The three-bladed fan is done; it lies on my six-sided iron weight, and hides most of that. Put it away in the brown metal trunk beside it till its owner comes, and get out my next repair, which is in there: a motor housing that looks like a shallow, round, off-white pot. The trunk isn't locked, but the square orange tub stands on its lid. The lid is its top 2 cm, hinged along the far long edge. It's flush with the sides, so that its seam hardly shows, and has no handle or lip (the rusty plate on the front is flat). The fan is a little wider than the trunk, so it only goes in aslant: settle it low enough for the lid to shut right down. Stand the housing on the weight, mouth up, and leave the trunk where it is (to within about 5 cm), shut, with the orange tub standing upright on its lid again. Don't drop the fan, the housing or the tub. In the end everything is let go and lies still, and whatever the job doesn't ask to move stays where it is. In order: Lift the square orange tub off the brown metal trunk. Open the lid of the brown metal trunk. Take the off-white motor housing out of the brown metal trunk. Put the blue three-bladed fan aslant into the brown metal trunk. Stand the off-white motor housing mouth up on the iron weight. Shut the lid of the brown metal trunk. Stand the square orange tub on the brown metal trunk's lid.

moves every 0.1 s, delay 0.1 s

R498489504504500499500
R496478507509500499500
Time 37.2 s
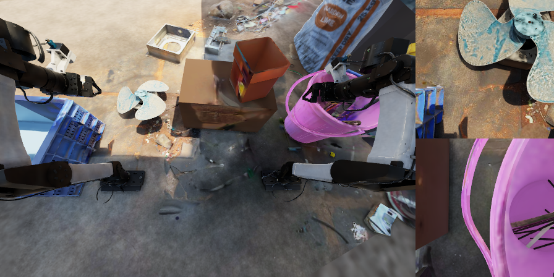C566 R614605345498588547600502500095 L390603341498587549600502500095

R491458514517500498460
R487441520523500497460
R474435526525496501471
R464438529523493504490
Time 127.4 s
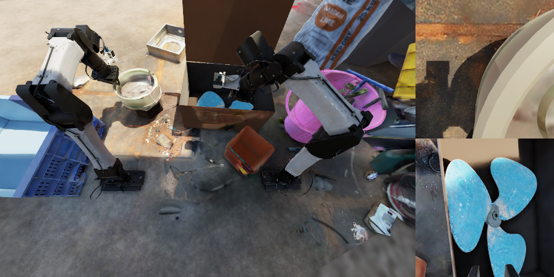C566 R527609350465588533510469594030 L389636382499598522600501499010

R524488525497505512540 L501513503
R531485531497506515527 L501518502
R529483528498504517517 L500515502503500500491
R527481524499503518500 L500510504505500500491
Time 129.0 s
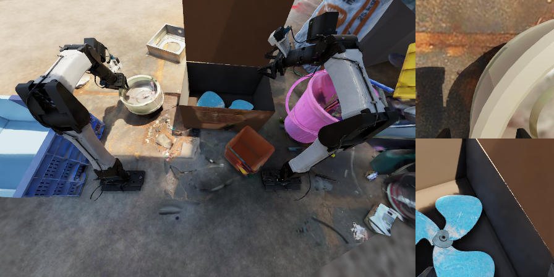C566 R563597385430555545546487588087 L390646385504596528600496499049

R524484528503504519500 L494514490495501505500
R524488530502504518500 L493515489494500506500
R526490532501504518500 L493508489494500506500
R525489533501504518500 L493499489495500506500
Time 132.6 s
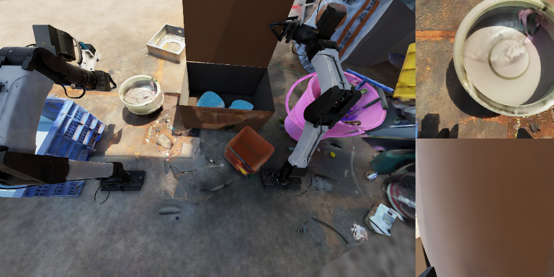C566 R575581427420503559559517579087 L400612357502584554600499499049

R503505506499503500500 L493509501497499505500
R503504506499503501500 L493508501497499505500
R503504506499503501500 L494507501498499505500
R502505506499503500500 L494507501498499505500
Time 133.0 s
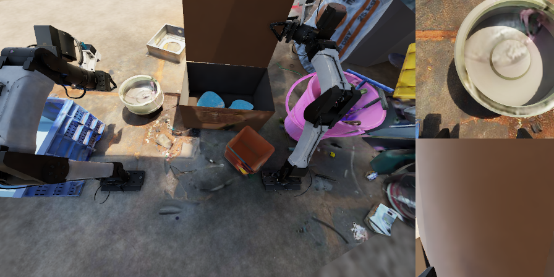C566 R576581427420503560559517579087 L400613358501584554600499499049

R502504505 L494507501498499505500
R502504505 L494508501497499504500
R502505505 L494507501497499504500
R502505505 L495507501498500504500
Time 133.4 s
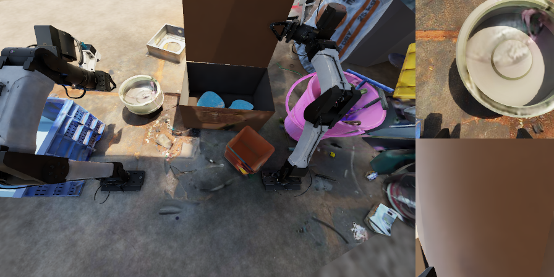C566 R576581427420503560560517578087 L399613358500584554600500499049

R502504505 L495507501498500504500
R502504505 L495507501498500503500
R502504505 L496506500498500503500
R502504504 L496506500498499503500
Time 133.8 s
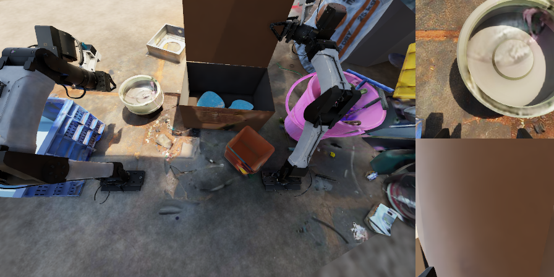C566 R576581427420503560560517578087 L399613358500584554600501499049

R502503504 L496506500498499503500
R501503504 L496506500498499503500
R501503503 L496506500498499503500
R501503503 L496506500498500502500
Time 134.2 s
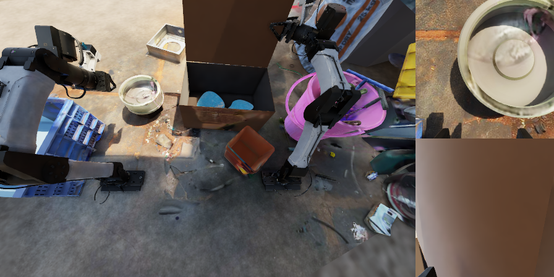C566 R576582427421503561560517578087 L399613358499584553600502499049

R501503503 L497505501
R501503503 L497505501
R501503503 L497505501
R501502502499501501463 L497505501
R500501501499501501463 L497505501
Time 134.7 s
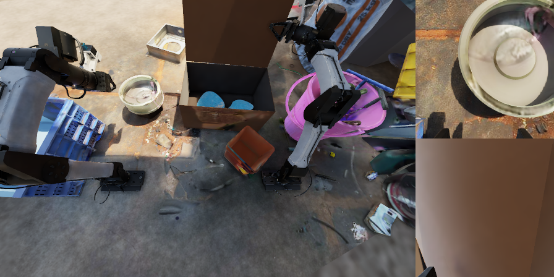C566 R576582428421504561561517578078 L399613358499585553600502499049

R500501501500500500481 L497504501
L498504501
L499503501
L499502500
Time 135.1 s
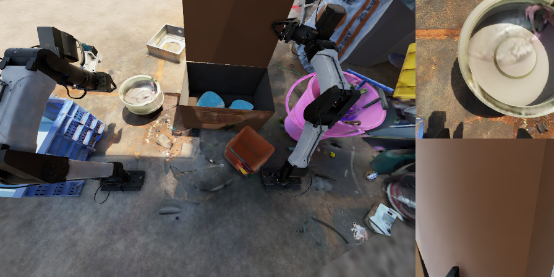C566 R576582428421504561561517577050 L399614358499585553600502499049

R500494492502498497500 L498502500
R500488483504497494500 L498502500
R500478466508494488500 L498502500
R500467450512491483500 L498501500
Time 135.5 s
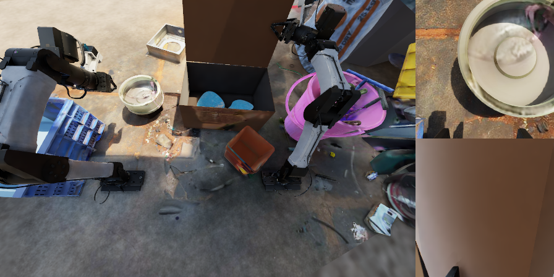C566 R576584427421507561561515578050 L399614358499585553600502499049

R500457438515489482500 L498501500
R497456443514490487500
R496454440516488489500
R496458442516488489500
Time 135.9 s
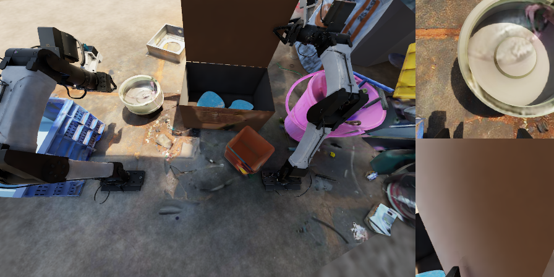C566 R577580418420515558558502581050 L399614358499585553600502499049

R496468439515488488500
R495473435516489487500
R496476437515489488500
R496482436517491486500
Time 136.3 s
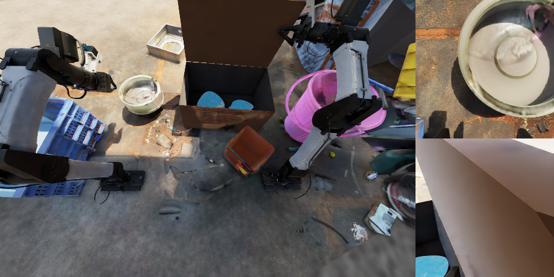C566 R576574406417519553551486585050 L399614358499585553600503499049

R496490438519493485500
R498499452514495488500
R498501457516497486500
R499503461518500484500
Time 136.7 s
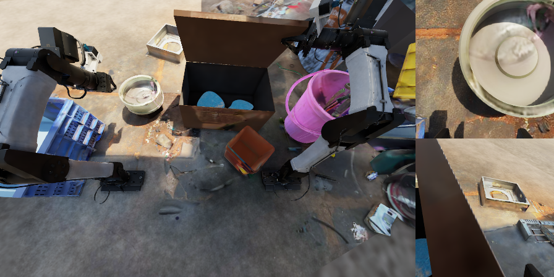C566 R574573389417523550541465584050 L399614358498585552600503499049

R499510458520502482500
R500509458522503480500
R499508461525503479500
R498509465525502478500
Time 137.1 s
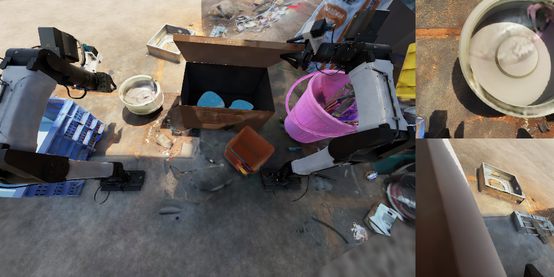C566 R574579378422530555536450579050 L399615358498585552600503499049

R498512468525502478500
R498513470524502478500
R499517472523502477500
R500519473523502477500
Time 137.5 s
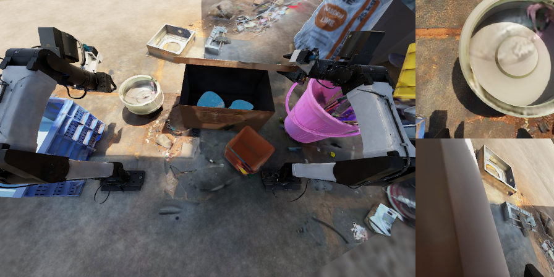C566 R572587367429536561523430568050 L399615358498585552600503499049

R502522476522503479500
R503524478522504481500
R504517483520504486500
R506514488519505490493
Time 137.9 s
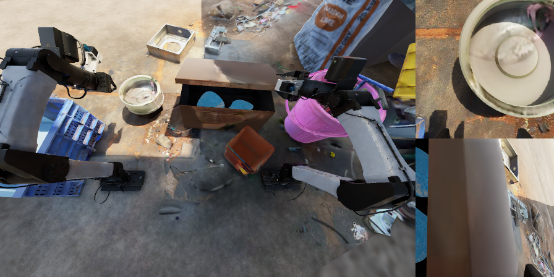C566 R571600359438542566507419558050 L399615358498585552600503499049

R507510493519506493493
R507507495518506495500
R507503498516506497500
R507496500516506499500
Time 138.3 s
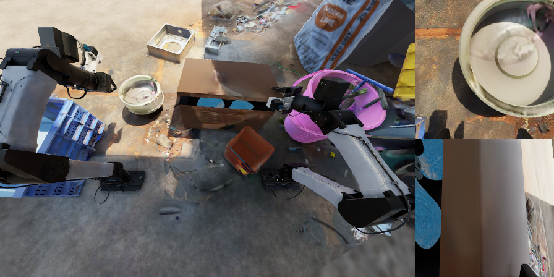C566 R572611354444542572501414551044 L399615358498585552600503499049

R506493501515505500500
R505489501514504500500
R505487502513504500500
R505486502512504501500
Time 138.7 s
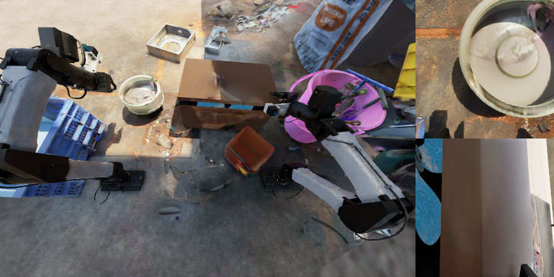C566 R573616353447539575501412547044 L399615358498585552600503499049

R505488502512504501500
R505489502512504501500
R506489501512504501500
R506490501510504501500
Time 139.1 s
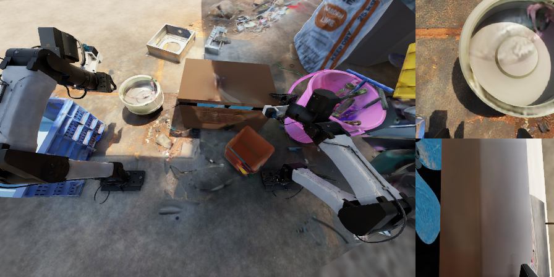C566 R573617353448537577501410544044 L399615358498585552600503499049

R505491501508504501500
R505491501507504501500
R505492501506503501500
R505492501506503501500
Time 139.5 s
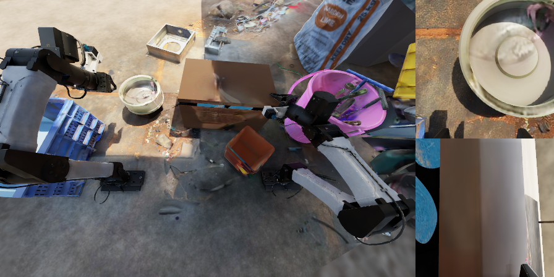C566 R573617353449534579501408540044 L399615358498585552600503499049

R505492501505503501500
R504492501505503501500
R505492501505503501500
R505492501505503501500
R508492496505503501506
R511491490505503501506
R515492479504502501500
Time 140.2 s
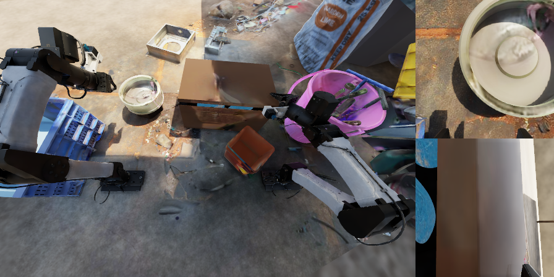C566 R574616353450533580502408539049 L399615358498585552600503499049

R518493471503502501500
R519493466503500501500
R516494464503499501500
R511498464498499504500
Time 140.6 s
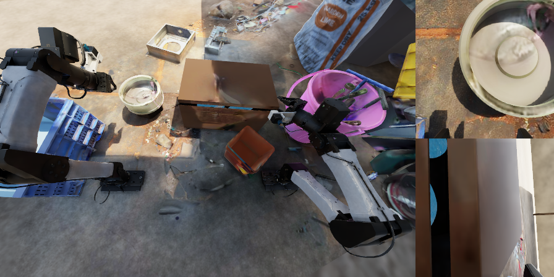C566 R580615346453532583503407537050 L399615358498585552600503499049

R506501464493500506500
R500503470488502510500
R496507474482504513500
R494509477479507515500
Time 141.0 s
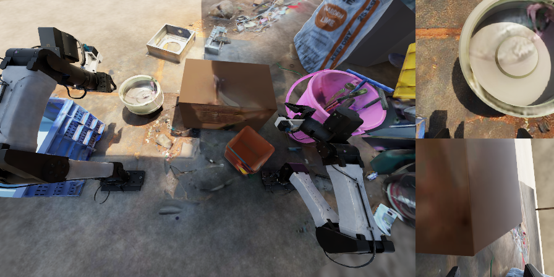C566 R583614337455533583509409541050 L399615358498585552600503499049

R495510477478509516500
R496511476478511515500
R499511476478513515500
R498511474477513515500
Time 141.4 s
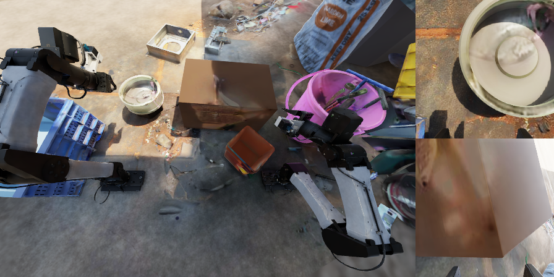C566 R580617332454544577522422558050 L399615358498585552600503499049

R499511474477514514500
R498512473477514514500
R497513472477514514500
R498514473477515514500
